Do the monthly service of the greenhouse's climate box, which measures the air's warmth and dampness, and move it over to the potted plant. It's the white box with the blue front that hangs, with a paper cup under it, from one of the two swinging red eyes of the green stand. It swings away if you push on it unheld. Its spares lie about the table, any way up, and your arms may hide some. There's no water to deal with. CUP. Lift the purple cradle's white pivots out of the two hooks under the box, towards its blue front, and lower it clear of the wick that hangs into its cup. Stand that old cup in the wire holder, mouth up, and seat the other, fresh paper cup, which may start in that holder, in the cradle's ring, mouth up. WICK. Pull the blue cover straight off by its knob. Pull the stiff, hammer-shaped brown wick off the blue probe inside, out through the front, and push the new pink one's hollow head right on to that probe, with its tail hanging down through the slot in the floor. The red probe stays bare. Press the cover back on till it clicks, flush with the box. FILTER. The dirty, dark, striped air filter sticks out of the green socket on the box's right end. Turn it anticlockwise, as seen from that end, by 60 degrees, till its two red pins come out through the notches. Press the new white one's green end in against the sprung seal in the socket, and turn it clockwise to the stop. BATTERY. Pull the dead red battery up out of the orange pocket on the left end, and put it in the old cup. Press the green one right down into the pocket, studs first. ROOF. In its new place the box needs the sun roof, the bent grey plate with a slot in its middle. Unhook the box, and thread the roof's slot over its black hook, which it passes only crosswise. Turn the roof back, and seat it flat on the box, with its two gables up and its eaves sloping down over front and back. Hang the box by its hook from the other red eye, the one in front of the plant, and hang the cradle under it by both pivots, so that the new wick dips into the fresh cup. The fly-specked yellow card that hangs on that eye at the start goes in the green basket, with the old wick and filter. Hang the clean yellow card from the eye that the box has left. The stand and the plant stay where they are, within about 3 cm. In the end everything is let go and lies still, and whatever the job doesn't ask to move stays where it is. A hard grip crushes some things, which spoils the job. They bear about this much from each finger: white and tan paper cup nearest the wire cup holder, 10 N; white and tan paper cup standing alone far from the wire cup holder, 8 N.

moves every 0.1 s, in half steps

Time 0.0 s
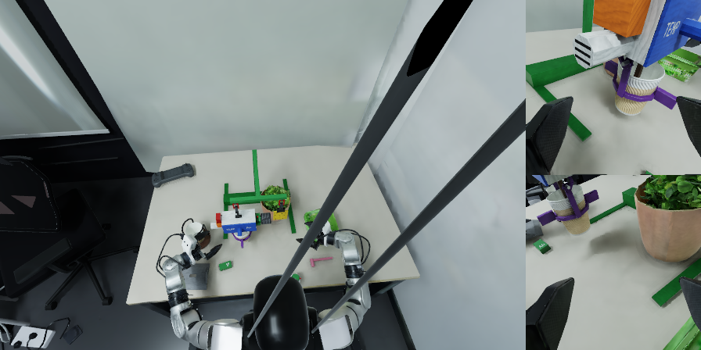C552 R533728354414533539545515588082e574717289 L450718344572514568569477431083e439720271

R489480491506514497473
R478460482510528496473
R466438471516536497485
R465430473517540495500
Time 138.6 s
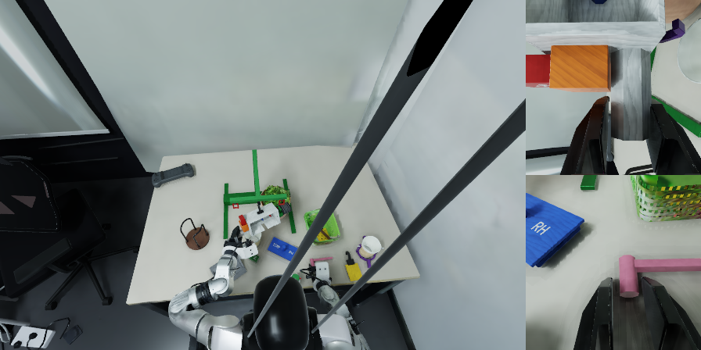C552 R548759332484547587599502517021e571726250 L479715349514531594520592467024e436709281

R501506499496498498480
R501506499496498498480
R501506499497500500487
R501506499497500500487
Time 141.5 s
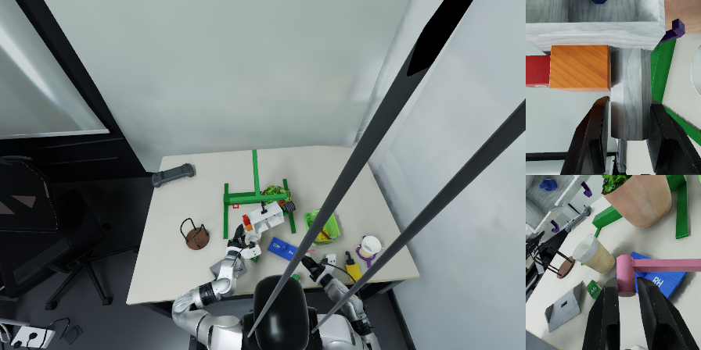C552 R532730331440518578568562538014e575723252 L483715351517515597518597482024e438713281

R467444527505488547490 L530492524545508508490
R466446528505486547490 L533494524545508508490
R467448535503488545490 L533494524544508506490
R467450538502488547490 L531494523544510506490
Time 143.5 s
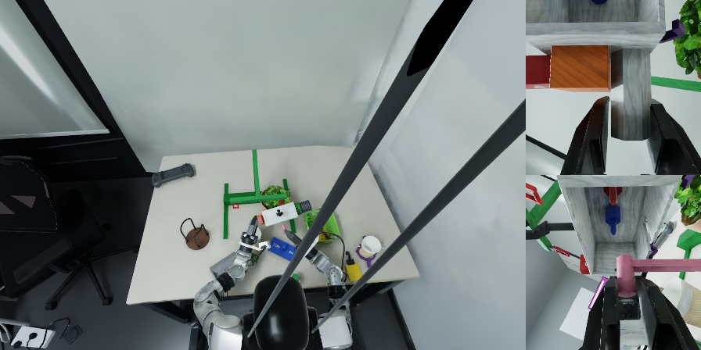C552 R516714349427476564511589545014e561732277 L495714360529458586512591540024e451722288

R504480507507502502490 L506494500
R503484506 L504496499
R503492503
R501494501
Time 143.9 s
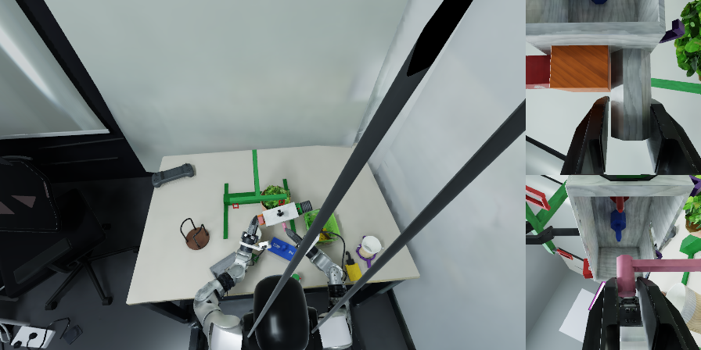C552 R516712350427475564510588547014e561732278 L495713359530458586512591541024e451721288

R500494500
R499496499
hold
hold
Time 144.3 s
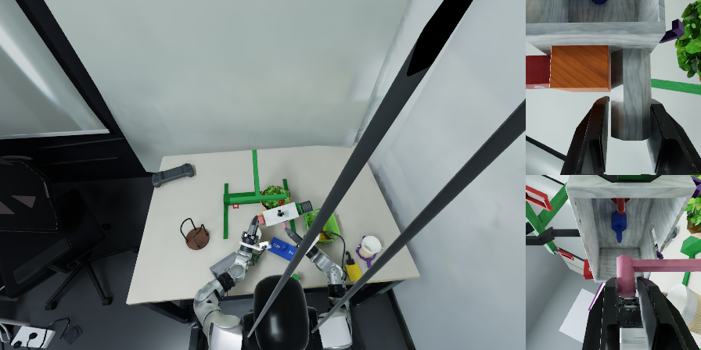C552 R516712350427474564510587547014e561732278 L496713359530457585512590541024e451721288

hold
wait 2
R492490512
R487480525500500503490
R489486521
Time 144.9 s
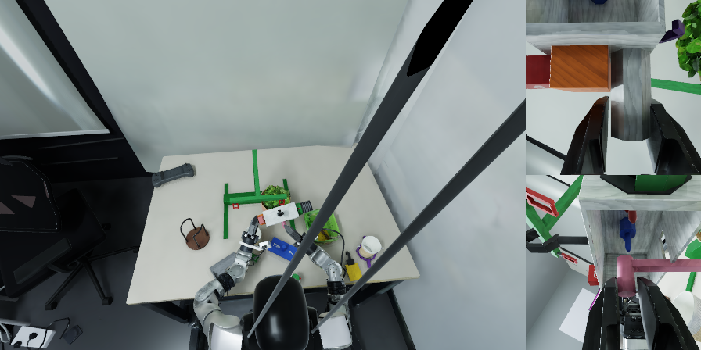C552 R515709352427473563510587549014e561731281 L496713359530457585512590541024e451721288

R494502511
R497506503
R497506503
R497504503
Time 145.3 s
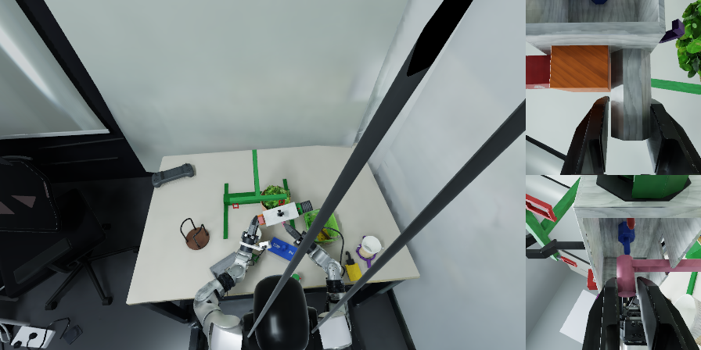C552 R515709353428473564510587548014e560731281 L496713359530457585512590541024e451721288

R497504500
hold
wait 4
R499502501497498500490
R500502503496496498490
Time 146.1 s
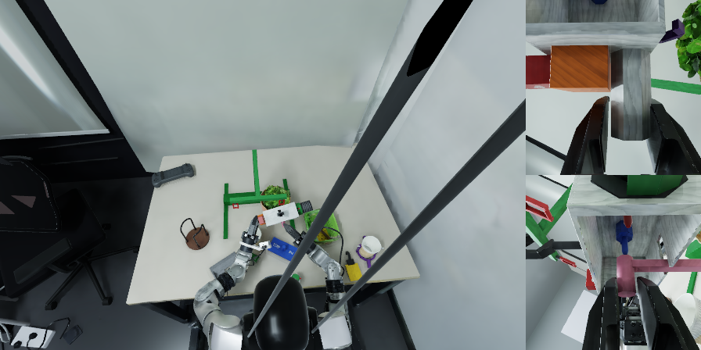C552 R514709353427473563509588547014e560731282 L496713359530457585512590541024e451721288

hold
hold
R498498507
R497496511
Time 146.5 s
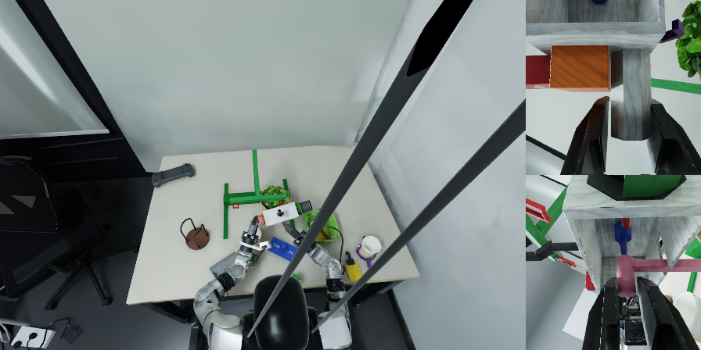C552 R514709353427474563509588546014e560730283 L496713359530457586512590541024e451721288

R498496513e481500515
R496496514e478502514
R498496515
R498496513
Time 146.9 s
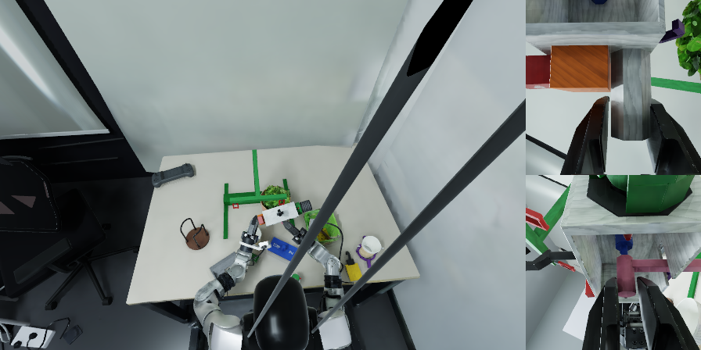C552 R514708355427474563509588546014e557730285 L495713360529457586512590541024e451721288

R496496514
R495496515
R494496514
R494496514
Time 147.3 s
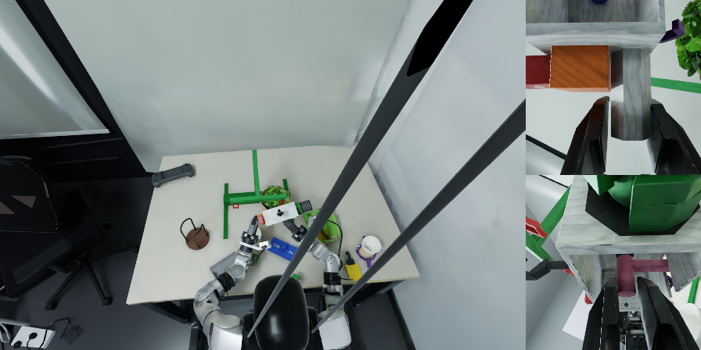C552 R513707358426474563509588546014e557729287 L495713360529458586512591541024e451721288

R495496515e482496516
R494496514e481496515
R496496514
R496494517 L506502497
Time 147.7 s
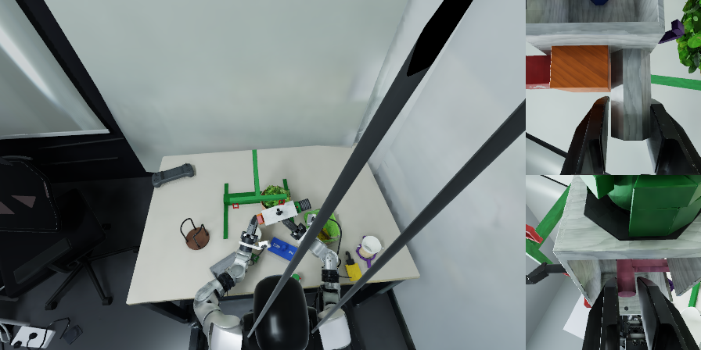C552 R512707359426475562508588546014e555729289 L495713360528458586511591541024e451721288

R498494518 L506500497
R499494514 L504500499
R500500500500500500490 L506500497
R500500500 L507500496
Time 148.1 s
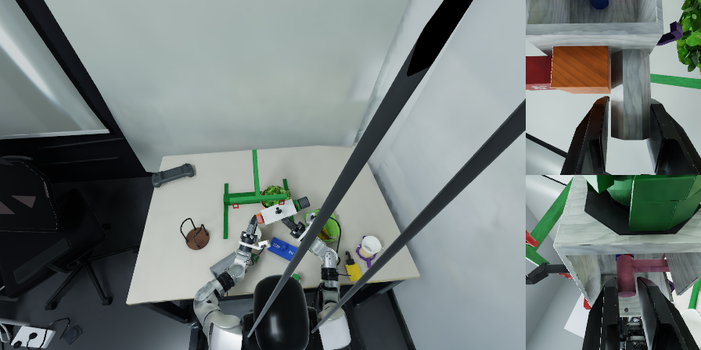C552 R511707360425475562508589545014e554728291 L494713360528458586511591541024e451721288

L507498496
L506498497
L506498497
R503498497500504500490 L506498497
R506500492500506503490 L506498497
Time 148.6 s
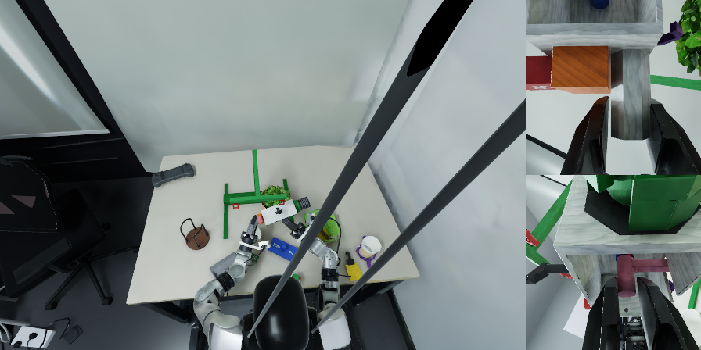C552 R512707360426475563508589545014e554729290 L495713360529458586511591540024e451721288

R508500488501510504490 L504498499
R506498489503508503490
R502496493 L496496501
R499498496 L493498504
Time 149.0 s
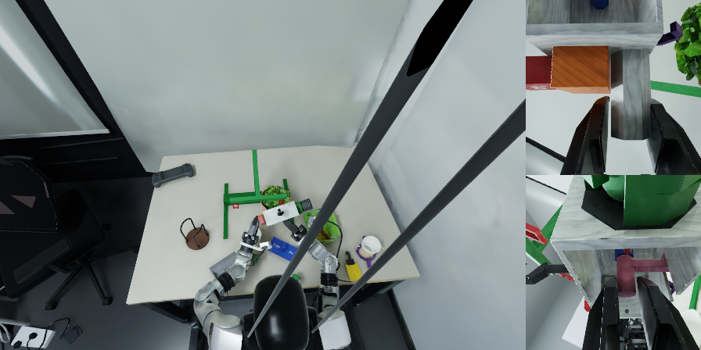C552 R513707358429473566509589546014e553731287 L496713359531457585513590541024e451721288

R497500497499500499514 L493498504
R497502497499500499511 L493500504
R497502497500498500508 L493500504
L494500503
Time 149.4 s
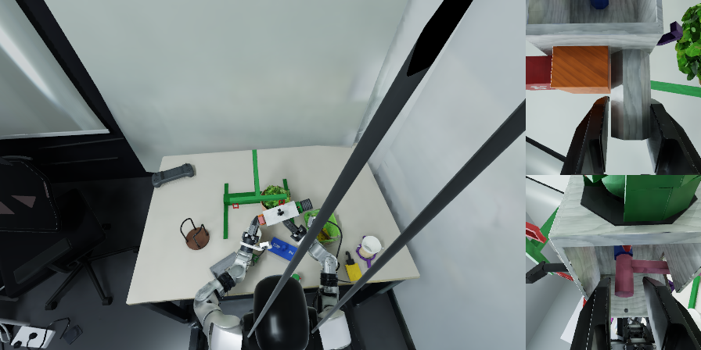C552 R513707358429473566509588546023e553731287 L496713359530457585513590541024e451721288

L494500503
L497500503
hold
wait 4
R521508481
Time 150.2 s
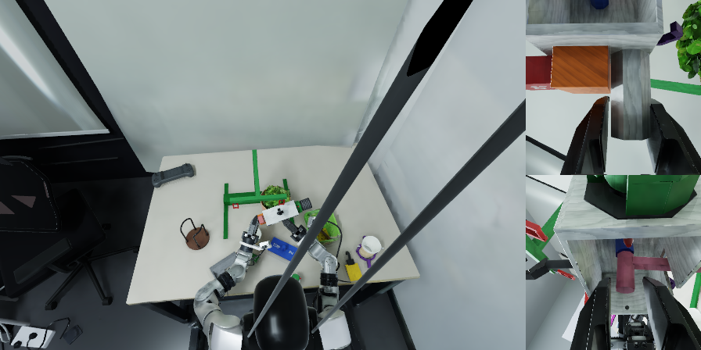C552 R513707358429474565509589545023e554731286 L496713359530457585512590541024e451721288

R543514461
R548508454
R529504466511496488500
R511512476514492474500
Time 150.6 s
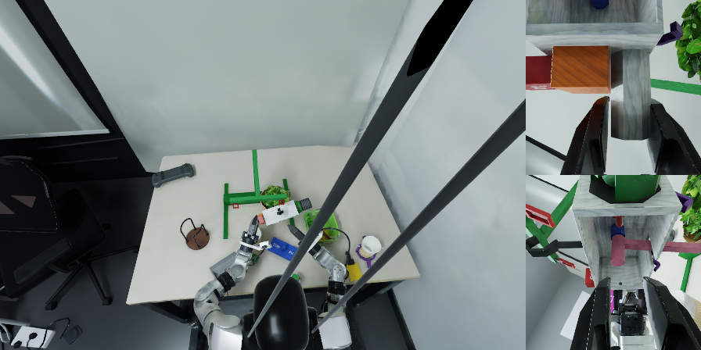C552 R519711352427476564512588547023e559732281 L496713360530457585512590541024e451721288

R501526486513490461518
R493534490512488460518
R489536494511488458510
R490536495512488460500
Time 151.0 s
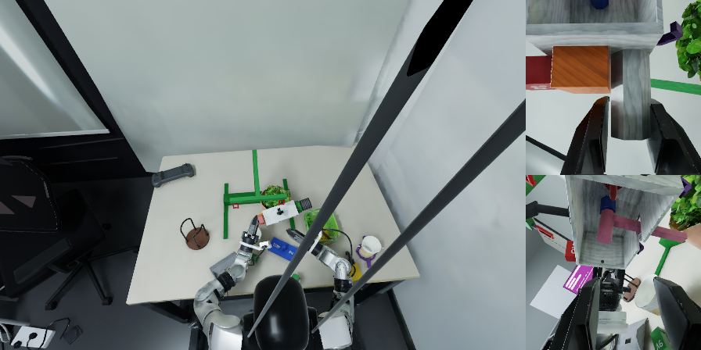C552 R519716349419491557529579554040e564729282 L496713360530457585512590541024e451721288

R492540497511488458500
R494540497511488458500
R496540498511488458500
R499538499512488460500
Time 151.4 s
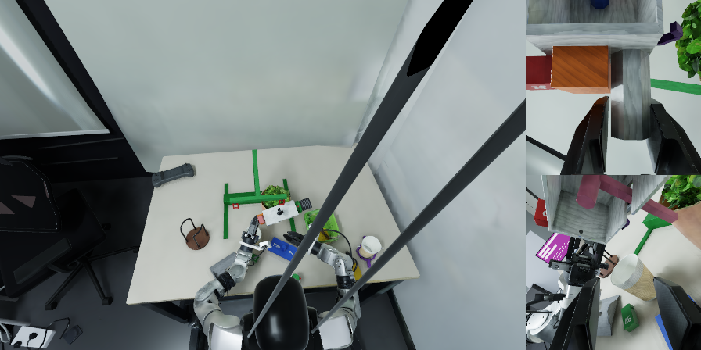C552 R517723348414508550542566562040e568725284 L496713360530457585512590541024e451721288

R501538499512488460500
R504538499512486460500
R504536499515486460500
R506534500515486460500
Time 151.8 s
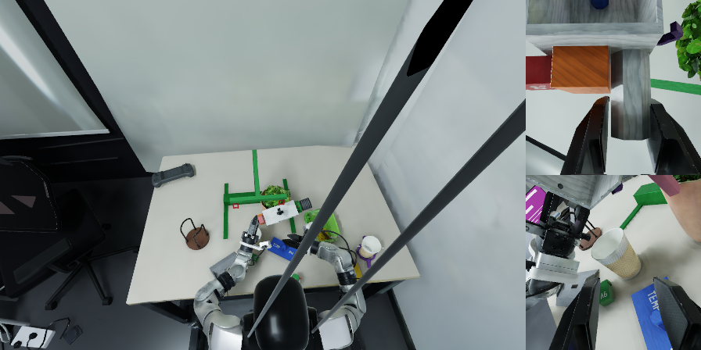C552 R517731347413527542550551570040e571721287 L496713360530457585512590541024e451721288

R507534499513486461500
R507530499516484461500
R510530499516482461500 L485502484492494491490
R510530499516482461500 L470504470484490482490
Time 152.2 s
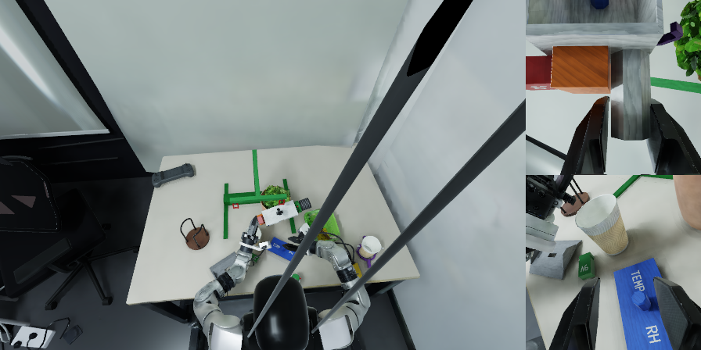C552 R518737346417544535551534579040e573718289 L495714358527459587514591538024e450722287

R511530501515482463500 L458512465477486475490
R510528499516482464500 L456520469476486473490
R511526501516482467500 L458528471477488475490
R510520502516484470500 L460530471480490478490
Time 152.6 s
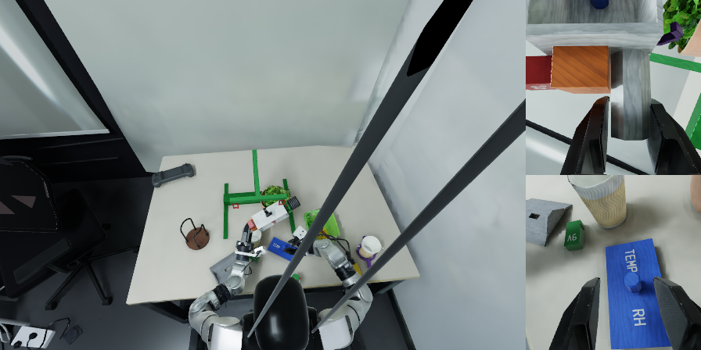C552 R519744344424558528546518587040e574714292 L487717354514470594525593526024e447724280

R508514506514488474500 L469526474484492482490
R508510506511490479500 L476522479487494485490
R508506509511492485500 L481520485491496490490
R508502509509494489500 L484518488492496491490
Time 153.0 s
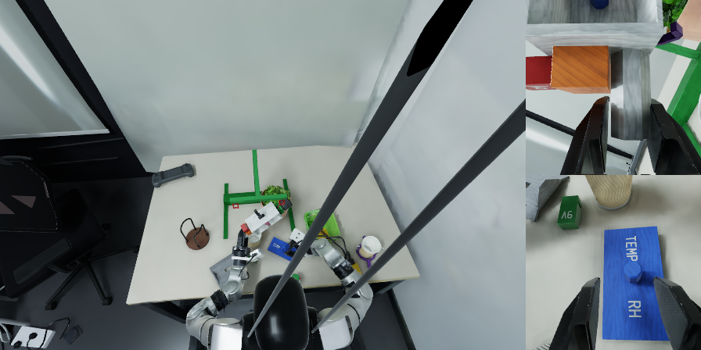C552 R520747343429566525541510591040e574713293 L482721351507477597531593520024e446726275

R508498512510496491500 L488516489493498493490
R508496512509498492500 L489512488495500494490
R506496513509498492500 L491512490495500494490
R505494512509498492500 L492512488496500493490
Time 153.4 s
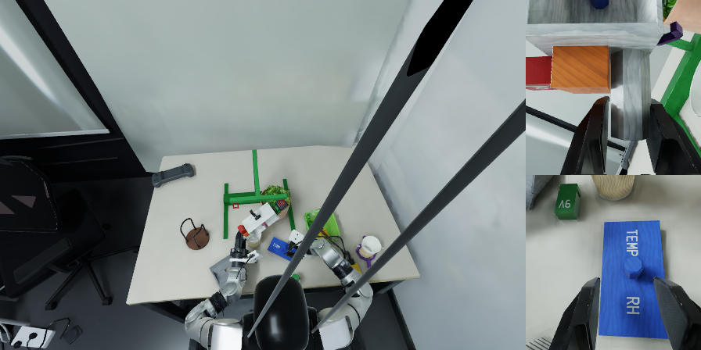C552 R520749342432569524538506592040e574712293 L480723350505480598535592517024e445726274

R505494512509498492500 L493512490496498493490
R505492512507500496500 L498508491
R505490514507502499500 L502504493
R505488514507502499500 L502502493
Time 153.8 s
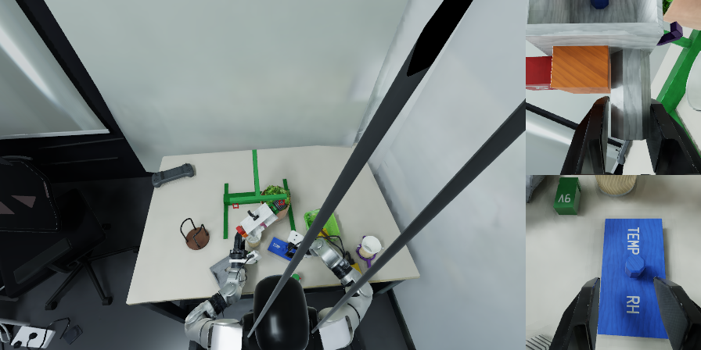C552 R520749342433571523537504593040e574712294 L479724350503481598536592517024e445726273

R505488514507502499500 L502502493
R505488514506502500500 L502502493
R505488512 L503504494
R504490510 L502502496
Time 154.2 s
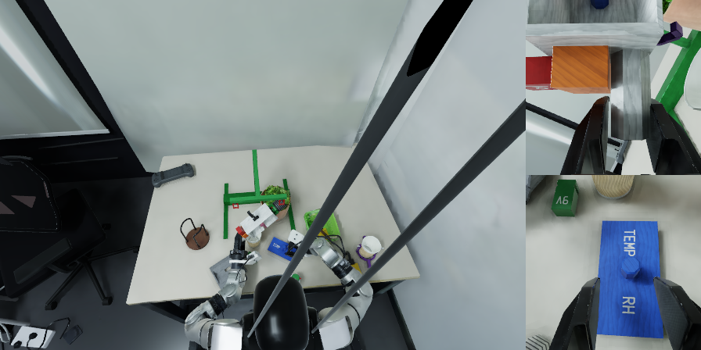C552 R520748343433570525537503593040e574712294 L479724349503481598537591516024e445726272

R504494507
R501498504
hold
hold
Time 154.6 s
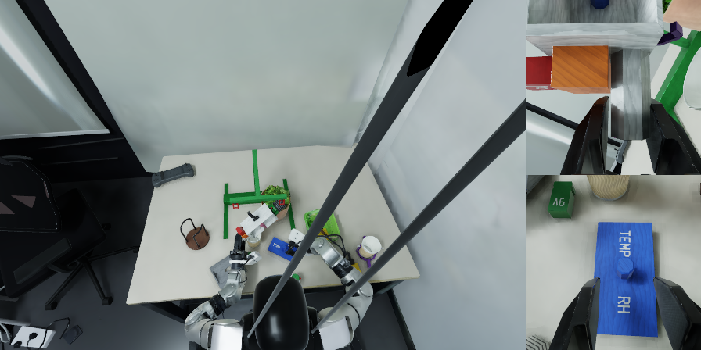C552 R521748344433570525538502593040e574712294 L479724349503481598537591516024e445726272

hold
hold
R490512504501504499500
R484522509504506499500
R481530509504508499500
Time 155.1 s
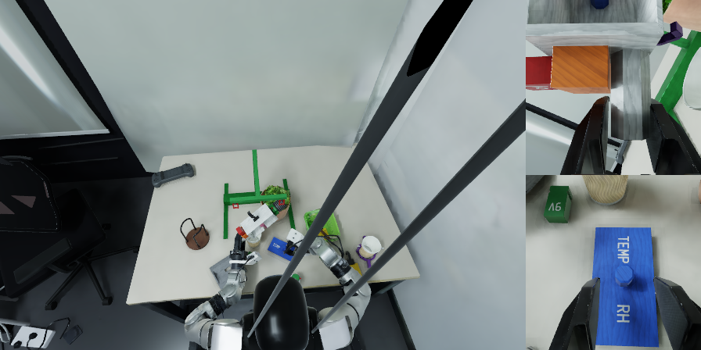C552 R519749345434569528540500592040e572713295 L479724349503481598537591516024e445726272

R487530506501506499500
R489526502
R490522501
R489520499
